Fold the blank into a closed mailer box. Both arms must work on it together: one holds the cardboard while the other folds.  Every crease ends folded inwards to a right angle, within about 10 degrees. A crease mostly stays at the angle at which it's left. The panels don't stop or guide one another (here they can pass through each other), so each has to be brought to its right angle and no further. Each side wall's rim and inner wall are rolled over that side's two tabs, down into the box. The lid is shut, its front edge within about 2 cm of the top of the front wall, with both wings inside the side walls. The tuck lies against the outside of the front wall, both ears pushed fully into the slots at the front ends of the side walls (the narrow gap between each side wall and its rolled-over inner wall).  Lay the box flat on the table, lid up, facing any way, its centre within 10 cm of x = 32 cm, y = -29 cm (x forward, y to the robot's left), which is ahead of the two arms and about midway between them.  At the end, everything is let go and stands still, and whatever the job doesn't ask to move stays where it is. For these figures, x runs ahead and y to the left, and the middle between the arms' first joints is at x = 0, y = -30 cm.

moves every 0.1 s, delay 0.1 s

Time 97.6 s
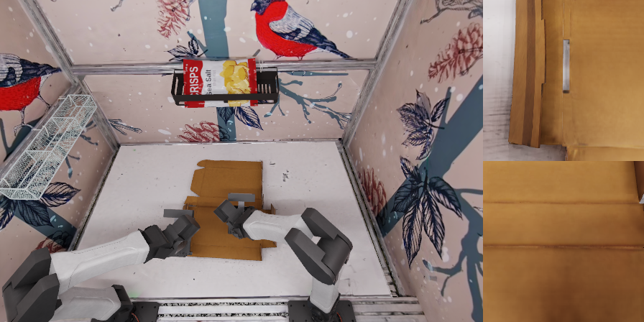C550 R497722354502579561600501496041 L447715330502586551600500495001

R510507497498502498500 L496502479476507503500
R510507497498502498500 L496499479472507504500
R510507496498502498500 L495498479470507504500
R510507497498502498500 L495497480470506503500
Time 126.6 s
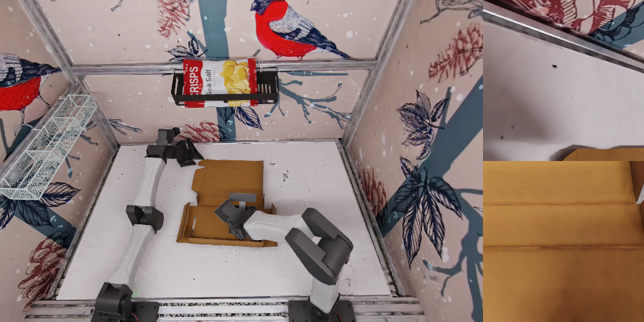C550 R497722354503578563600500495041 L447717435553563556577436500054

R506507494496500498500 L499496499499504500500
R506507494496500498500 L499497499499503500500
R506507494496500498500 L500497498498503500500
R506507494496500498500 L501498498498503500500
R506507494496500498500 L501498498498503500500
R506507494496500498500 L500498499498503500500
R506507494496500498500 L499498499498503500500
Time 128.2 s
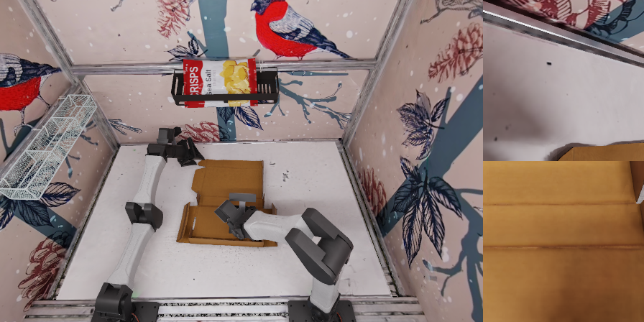C550 R497722354503578563600500495041 L448717435555564553577436497054

R506507494496500498500
R506507494496500498500
R506507494496500498500 L500499499
R506507494496500498500 L500499498
R506507494496500498500 L500499499
R506507494496500498500
R506507494496500498500
R506507494496500498500 L504499499
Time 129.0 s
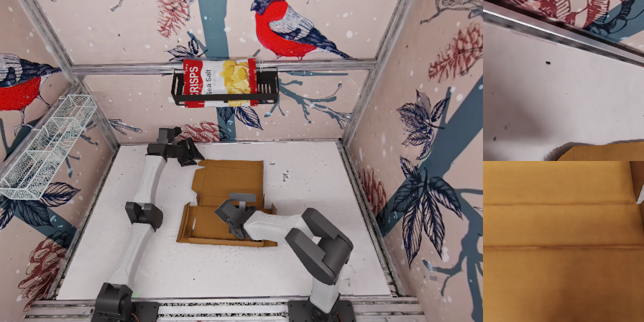C550 R497722354503578563600501495041 L448717435556564553577436497054

R506507494496500498500 L509498498500499499500
R506507494496500498500 L512498498
R506507494496500498500 L515497498500498499500
R506507494496500498500 L515497499
R506507494496500498500 L512497500
R506507494496500498500 L507498501501497500500
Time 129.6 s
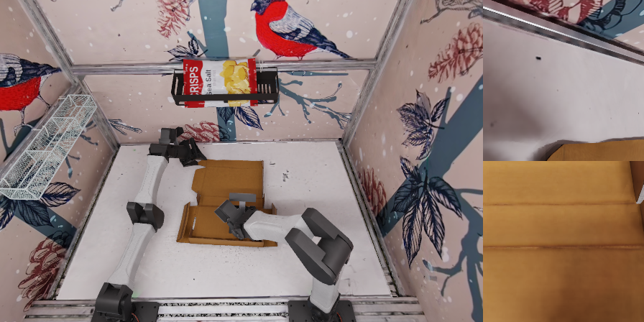C550 R497722354503578563600500495041 L451717434557564552576435497054

R506507494496500498500 L504499502501497501500
R506507493496500498500 L505497502502497501500
R506507493496500498500 L506496502502497501500
R506507494496500498500 L508492502502497501500
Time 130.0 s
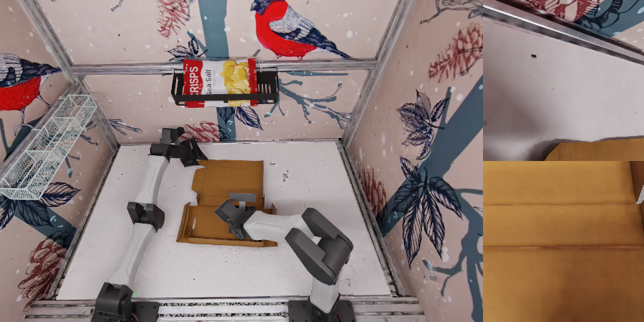C550 R497722354503578563600500495041 L452716434557564552576435497054

R506507494496500498500 L510490502502497501500
R506507493496500498500 L510488502502497501500
R506507493496500498500 L510486502502497501500
R506507494496500498500 L508486503502497501500
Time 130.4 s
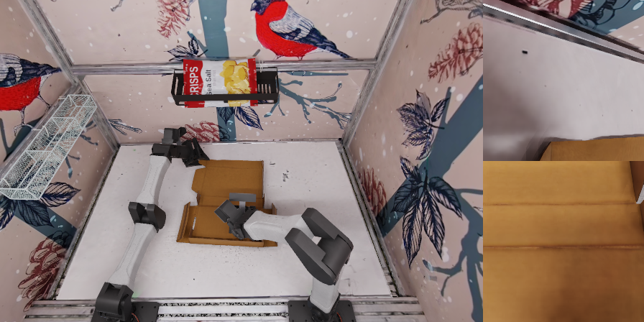C550 R497722354503578563600500495041 L454716433557564552576435497054

R506507494496500498500 L507486504502496501500
R506507493496500498500 L505489504501496501500
R506507493496500498500 L504492504501496502500
R506507494496500498500 L504493504501496502500
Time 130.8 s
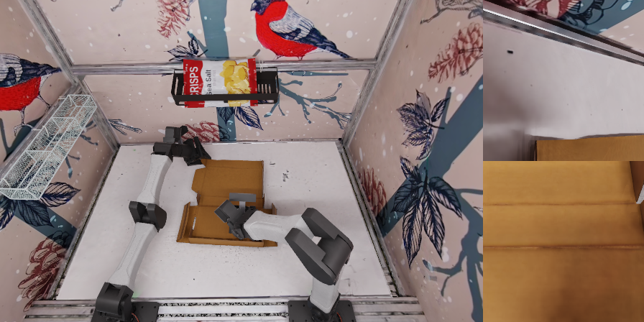C550 R497722354503578563600500495041 L456714433557563552575434497054

R506507494496500498500 L505493505502497501500
R506507494496500498500 L505494504502497501500
R506506494496500498500 L505494504502497501500
R506507493496500498500 L505493505502497501500
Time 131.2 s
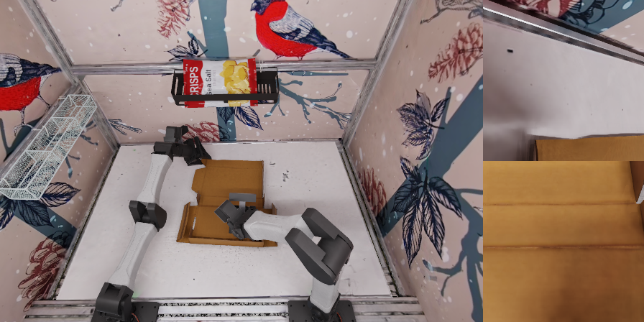C550 R497722354503578563600500495041 L457714433557564552576435497054

R506507494496500498500 L505493505502497501500
R506507494496500498500 L505494505502497501500
R506507493496500498500 L504493505503497501500
R506507494496500498500 L503493505503497501500
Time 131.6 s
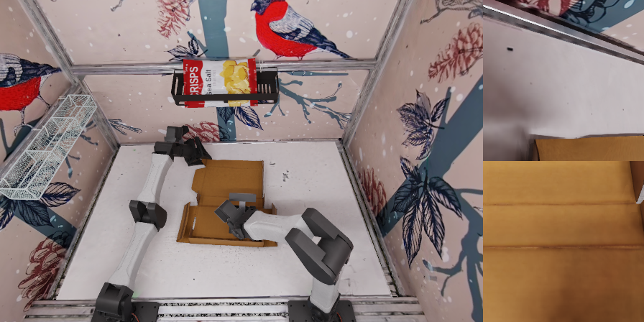C550 R497722354503578563600500495041 L457714433556565551576435498054

R506507494496500498500 L502493505503498500500
R506507494496500498500 L501492504503499500500
R506507494496500498500 L500493504503500499500
R506507493496500498500 L499493503503500499500
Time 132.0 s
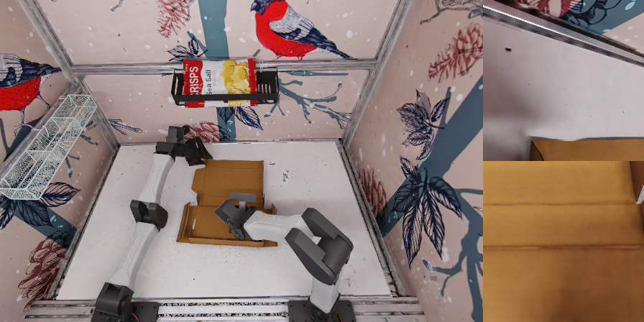C550 R497722354503578563600500495041 L458714433555565552577436500054

R506507494496500498500 L499495502
R506507494496500498500 L499496501
R506507494496500498500 L499498500
R506507494496500498500
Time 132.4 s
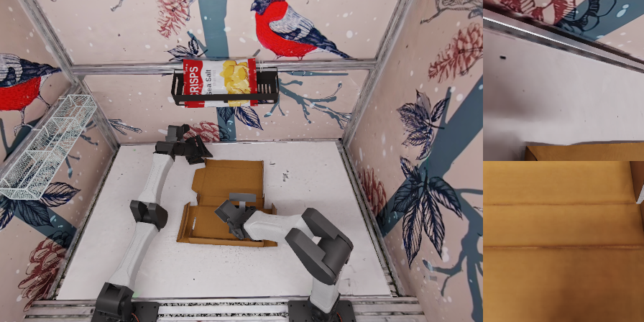C550 R497722354503578563600501494041 L458712434555564554576435498054

R506507493496500498500
R506507493496500498500 L499502499
R506507494496500498500 L499503499
R506507494496500498500 L499504499
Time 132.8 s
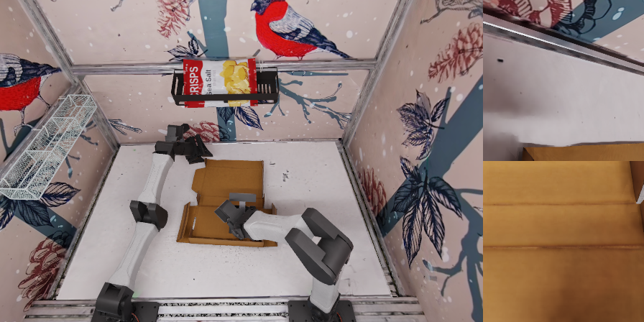C550 R497722354503578563600501494041 L458711434555563555576435498054

R506507493496500498500 L499504499
R506507494496500498500 L490500498
R506507493496500498500 L482496498
R506507493496500498500 L485496497
R506507493496500498500 L485487494
R506507493496500498500 L488479491
R506507494496500498500 L493471488
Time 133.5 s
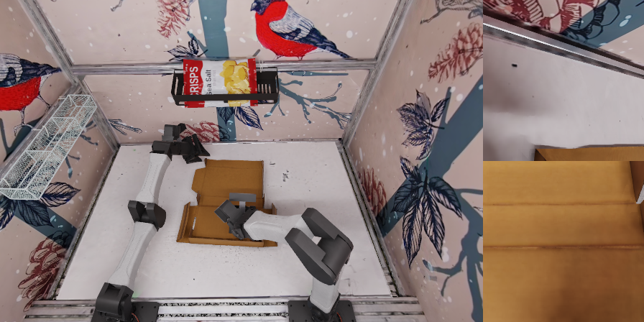C550 R497722354503578563600501494041 L455711435554563556576435499054

R506507494496500498500 L495466487
R506507493496500498500 L496476489
R506507494496500498500 L496491491497502501500
R506507493496500498500 L496507492495502501500
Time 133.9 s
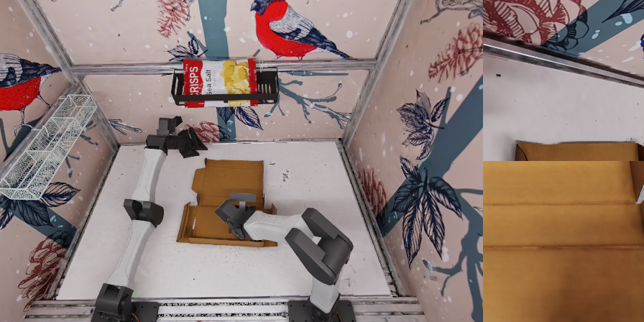C550 R497722354503578563600501494041 L454698434555560558575435496054

R506507493496500498500 L496517492493502502500
R506507494496500498500 L496518492493502502500
R506507494496500498500 L496518492493502502500
R506507493496500498500 L496514493495501501500
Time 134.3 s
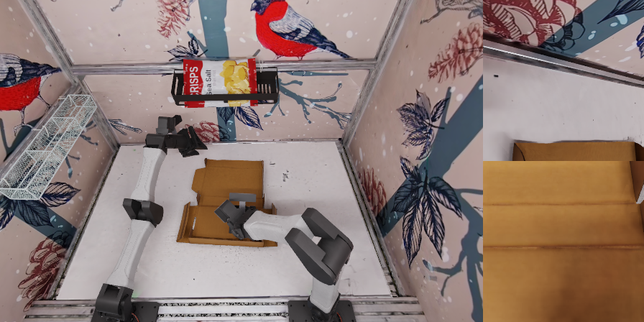C550 R497722354503578563600501494041 L454698434555560558576435496054

R506507493496500498500 L497508496497501500500
R506507493496500498500 L499505498
R506507493496500498500 L500504500
R506507494496500498500 L501503500
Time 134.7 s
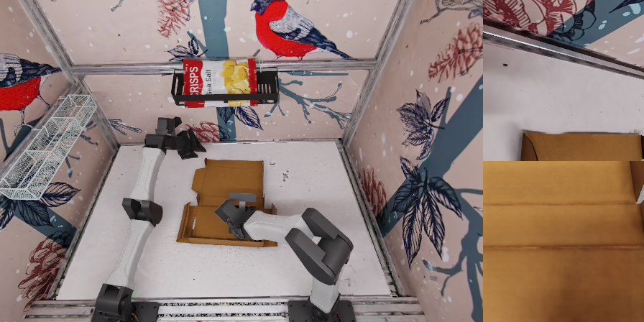C550 R497722354503578563600501494041 L453700432555563554576435498054

R506507494496500498500 L502503500
R506507493496500498500 L501503501
R506507494496500498500 L501503501
R506507493496500498500 L501503501
R506507494496500498500 L501503501
R506507494496500498500 L501503501
R506507493496500498500 L501503501
R506507493496500498500 L501503501
R506507494496500498500 L501503501
R506507494496500498500 L501503501
R506507493496500498500 L501503501
R506507493496500498500 L500503501
R506507493496500498500 L500502501
R506507493496500498500
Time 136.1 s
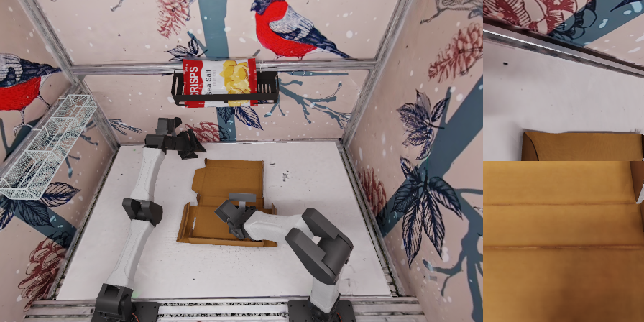C550 R497722354503578563600501494041 L453701432555563554576435498054

R506507493496500498500
R506507493496500498500 L500498501
R506507494496500498500 L500498501
R506507494496500498500
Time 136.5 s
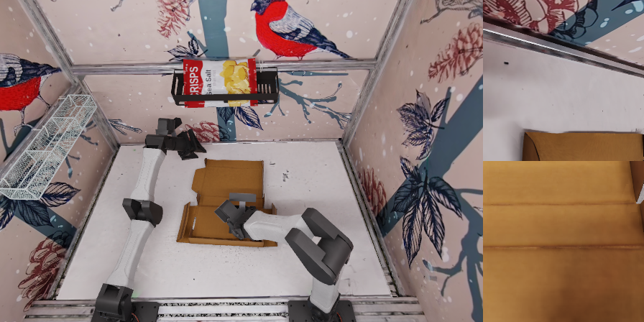C550 R497722354503578563600501494041 L453701432555563554576435498054

R506507493496500498500
R506507493496500498500 L499499500499501501500
R506507494496500498500 L499500499498502501500
R506507493496500498500 L498500496496503502500
R506507493496500498500 L496493492496505502500
R506507494496500498500 L494479490498506501500
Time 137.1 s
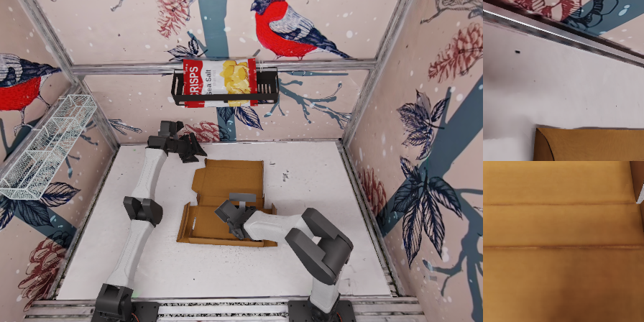C550 R497722354503578563600501494041 L453709431555568548577436502054

R506507494496500498500 L493465489501507500500
R506507494496500498500 L491459487502508500500
R506507494496500498500 L490461482501508500500
R506507493496500498500 L489468477500508500500
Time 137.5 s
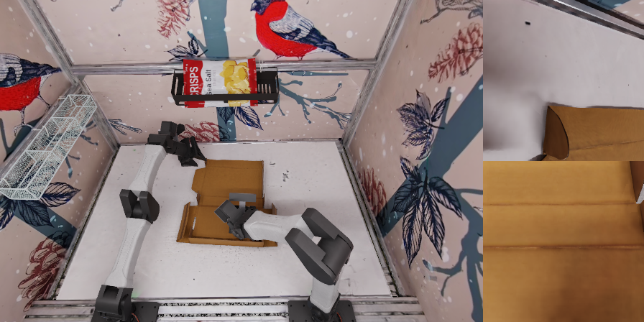C550 R497722354503578563600501494041 L452710427557572540578437503054

R506507493496500498500 L489475471498509500500
R506507493496500498500 L489482462494509500500
R506507493496500498500 L490499455489509500500
R506507494496500498500 L490515451485508500500
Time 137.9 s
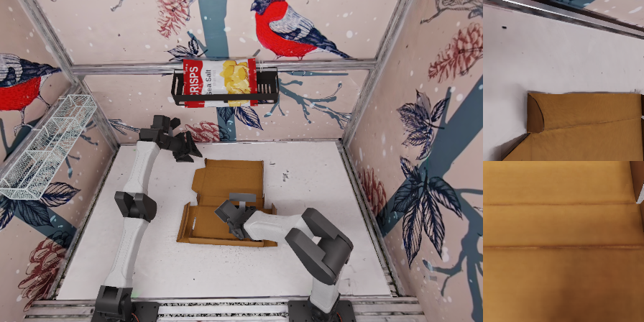C550 R497722354503578563600501494041 L449698422561569539577437493054

R506507493496500498500 L490521450483507501500
R506507494496500498500 L491517453484506501500
R506507493496500498500 L492509460488504500500
R506507493496500498500 L493498467494502499500
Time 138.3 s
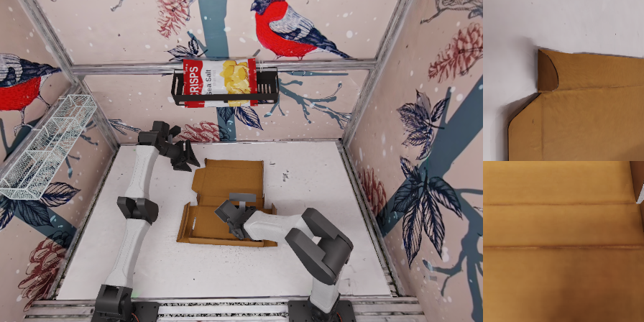C550 R497722354503578563600501494041 L448704412562574526577437496054

R506507493496500498500 L494494472496501499500
R506507493496500498500 L494493475
R506507493496500498500 L495491478
R506507493496500498500 L496489480
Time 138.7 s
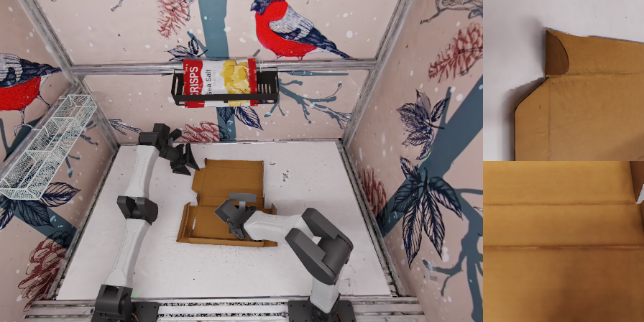C550 R497722354503578563600501494041 L447706410562575521577437497054

R506507494496500498500 L497489481
R506507493496500498500 L498492481
R506507493496500498500 L498498481
R506507493496500498500 L498504481
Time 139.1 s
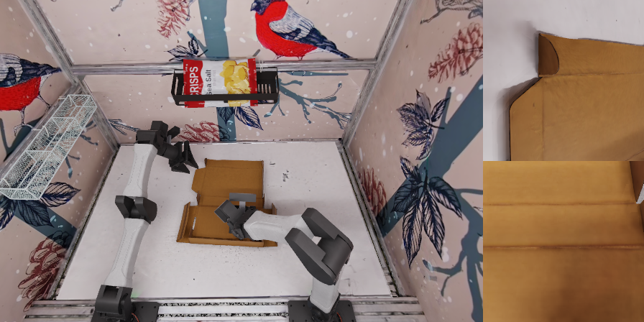C550 R497722354503578563600501494041 L446702410563574523577436496054

R506507493496500498500 L498506481
R506507493496500498500 L498506481
R506507493496500498500 L498506481
R506507494496500498500 L498506481
R506507493496500498500 L497506481
R506507493496500498500 L498506481
R506507493496500498500 L498506481
R506507494496500498500 L498506481
R506507494496500498500 L497506481
R506507493496500498500 L498506481
R506507493496500498500 L498506481
R506507493496500498500 L497506481
R506507493496500498500 L498506481
R506507493496500498500 L497506481
R506507493496500498500 L497505481
R506507493496500498500 L497505481
R506507493496500498500 L497505481
R506507494496500498500 L497505481
R506507493496500498500 L500504499498500500500
R506507493496500498500 L500503501
R506507494496500498500 L500501504500499500500
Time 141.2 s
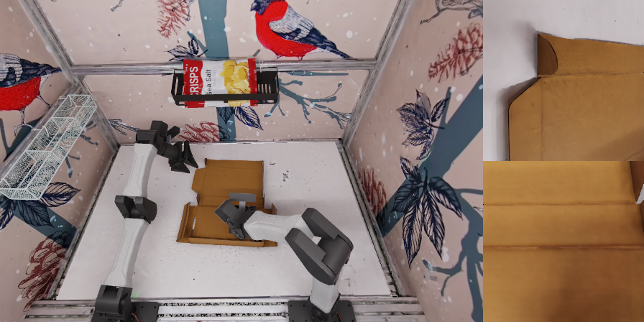C550 R497722354503578563600501494041 L446702409563575522577436496054

R506507493496500498500 L501494510503499500500
R506507493496500498500 L501485517508498500500
R506507493496500498500 L501482523510497500500
R506507493496500498500 L502469533517496499500
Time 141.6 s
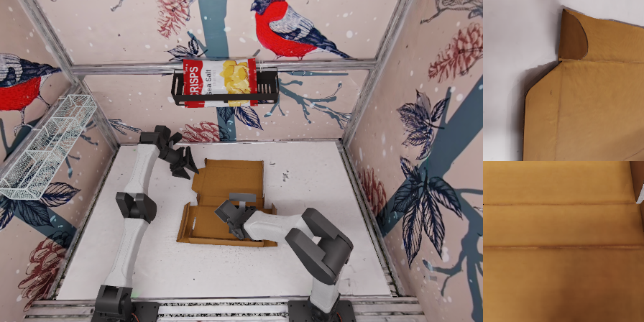C550 R497722354503578563600501494041 L446709406562578512578437505054

R506507493496500498500 L502459541523496499500
R506507493496500498500 L502455548529495499500
R506507494496500498500 L502456549531495500500
R506507493496500498500 L501461546529494500500
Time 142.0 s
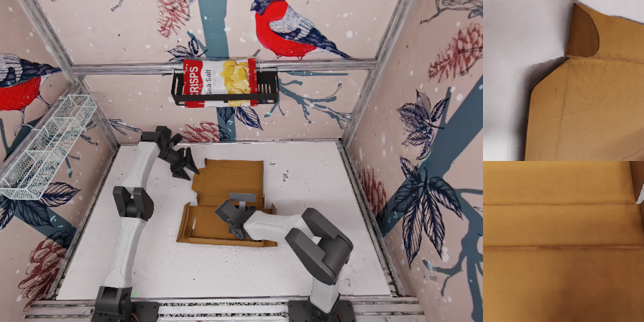C550 R497722354503578563600501494041 L446708407562578512577437509054

R506507493496500498500 L500466541528494500500
R506507493496500498500 L499480533523494500500
R506507493496500498500 L498497521515494501500
R506507494496500498500 L497505513511493501500
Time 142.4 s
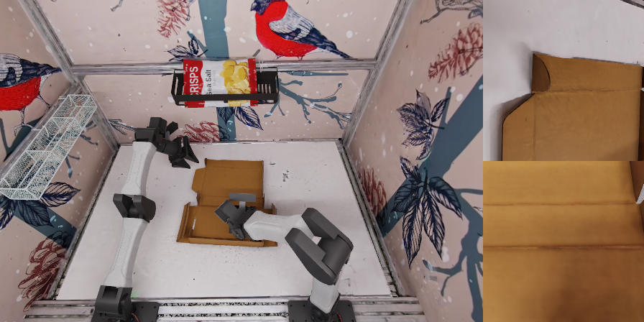C550 R497722354503578563600501494041 L447699414562573530576435498054

R506507494496500498500 L497502508511493501500
R506507494496500498500 L497497506513493501500
R506507493496500498500 L496494501512493501500
R506507493496500498500 L496496495511493500500
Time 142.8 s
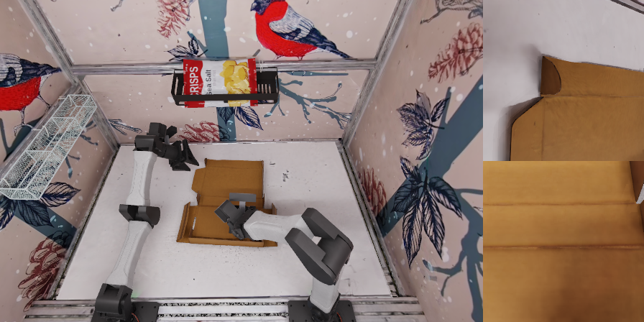C550 R497722354503578563600501494041 L447702413561571535576435499054

R506507493496500498500 L496499490511493500500
R506507494496500498500 L496501485511492499500
R506507493496500498500 L496502480512492499500
R506507493496500498500 L496504477512492498500
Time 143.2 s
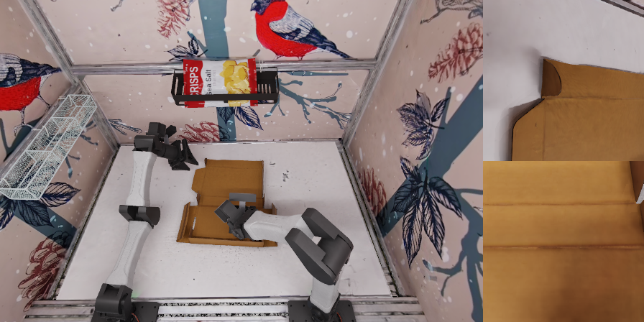C550 R497722354503578563600501494041 L446701414560571537577436498054

R506507494496500498500 L497507474511492498500
R506507494496500498500 L497508472511493497500
R506507494496500498500 L498508472511493497500
R506507493496500498500 L499507472511493497500
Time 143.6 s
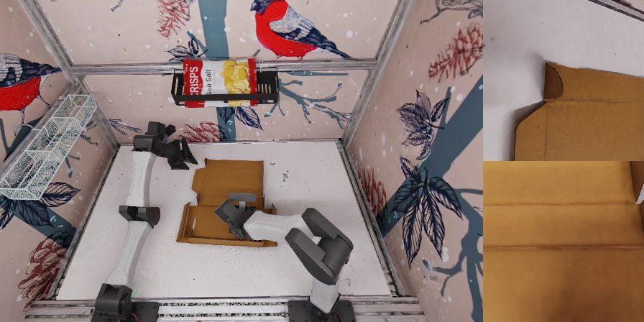C550 R497722354503578563600501494041 L445701414558572538578437499054

R506507493496500498500 L499507472511494497500
R506507494496500498500 L499507472511494497500
R506507494496500498500 L499507472511494497500
R506507494496500498500 L499507472511494497500
R506507493496500498500 L499507472511494497500
R506507493496500498500 L499506472511494497500
R506507493496500498500 L498506472511494497500
R506507494496500498500 L498506472511494497500
R506507493496500498500 L499506472511494497500
R506507493496500498500 L499506472511494497500
R506507494496500498500 L499506472511494497500
R506507494496500498500 L498506472511494497500
R506507493496500498500 L498506472511494497500
R506507493496500498500 L498506472511494497500
R506507493496500498500 L498506472511494497500
R506507494496500498500 L498506472511494497500
R506507493496500498500 L498506472511494497500
R506507493496500498500 L498506472511494497500
R506507494496500498500 L498506472511494497500
R506507493496500498500 L498506472511494497500
R506507493496500498500 L498506472511494497500
R506507493496500498500 L498506472511494497500
R506507493496500498500 L498506472511494497500
R506507494496500498500 L498506472511494497500
R506507493496500498500 L501492510503499499500
R506507493496500498500 L501486519505499499500
R506507493496500498500 L501482527506498499500
R506507493496500498500 L501479533506497498500
R506507493496500498500 L500478534505497498500
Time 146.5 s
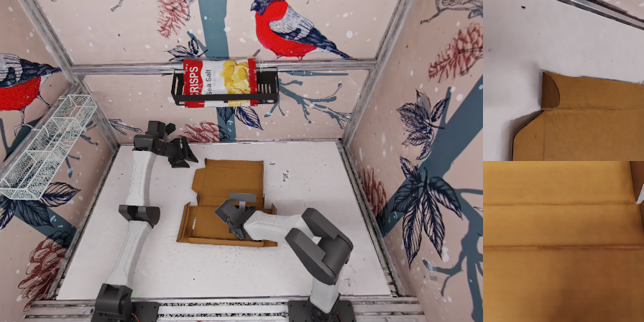C550 R498722354503578563600501494041 L446700416558570541578437497054

R506507493496500498500 L499479534506496498500
R506507493496500498500 L498483532506496498500
R506507493496500498500 L497486531506496498500
R506507493496500498500 L496494525503497499500
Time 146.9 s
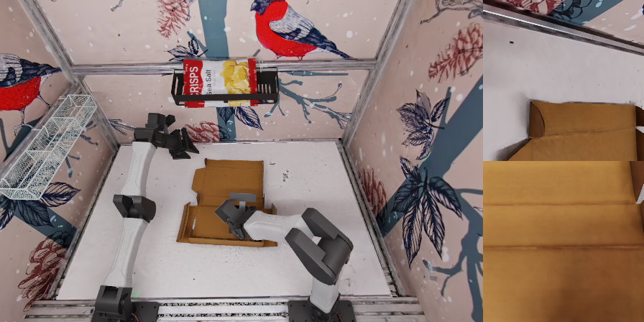C550 R498722354503578563600501494041 L447694425559567546577436496054

R506507494496500498500 L496498520503497500500
R506507494496500498500 L496503515502498500500
R506507493496500498500 L495508510
R506507493496500498500 L494513507497498501500
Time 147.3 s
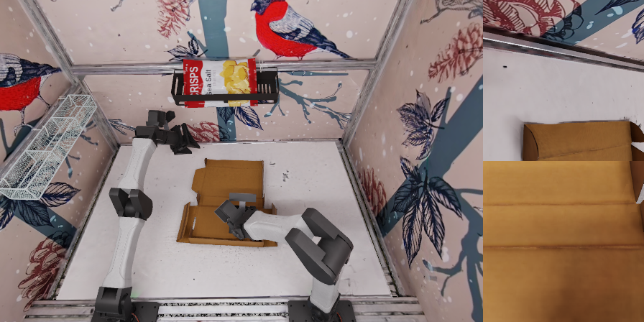C550 R498722354503578563600501494041 L447692430559563551576435493054

R506507493496500498500 L494518505495498501500
R506507493496500498500 L494523503494498501500
R506507493496500498500 L493528502493498502500
R506507493496500498500 L493530500492499502500
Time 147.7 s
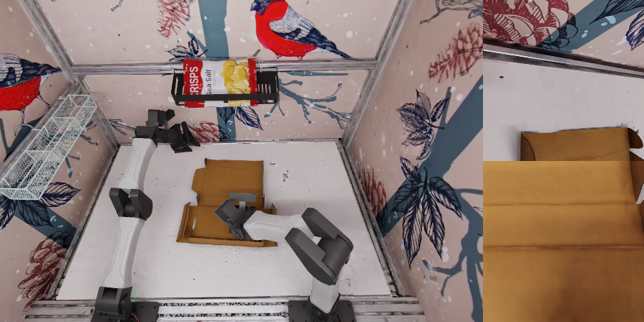C550 R498722354503578563600501494041 L447691432559561553575435491054

R506507493496500498500 L493533498492499502500
R506507493496500498500 L493536496492499502500
R506507493496500498500 L493538495492499502500
R506507493496500498500 L493538494492498502500
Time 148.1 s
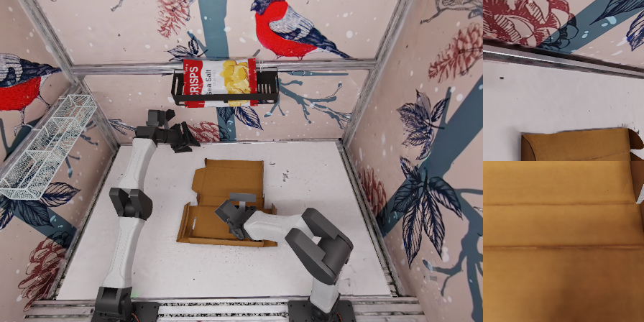C550 R498722354503578563600501494041 L447693432559561552575435491054

R506506494496500498500 L493528493494498501500
R506507493496500498500 L493506499
R506507493496500498500 L494489504506499501500
R506507493496500498500 L494487502505499501500
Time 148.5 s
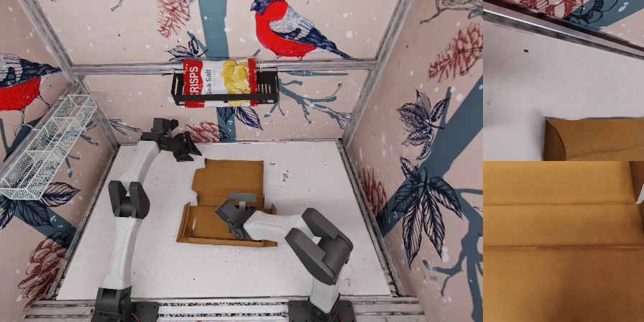C550 R498722354503578563600501494041 L447705430559567546576435498054

R506507493496500498500 L493493498
R506507493496500498500 L493497497
R506507493496500498500 L494502495
R506507493496500498500 L496509493496499501500
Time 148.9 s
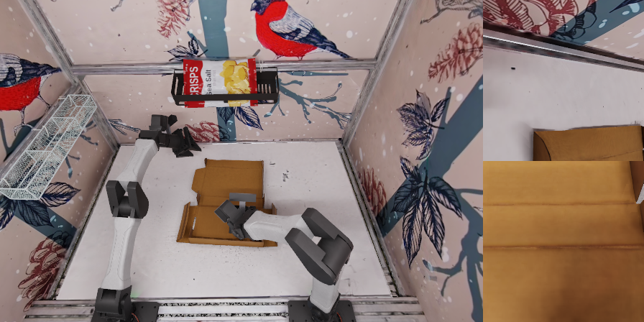C550 R498722354503578563600501494041 L447699432559563550576435493054

R506507493496500498500 L496519492494499501500
R506507493496500498500 L496527491492499501500
R506507494496500498500 L497528492491499501500
R506507493496500498500 L497520494494499501500
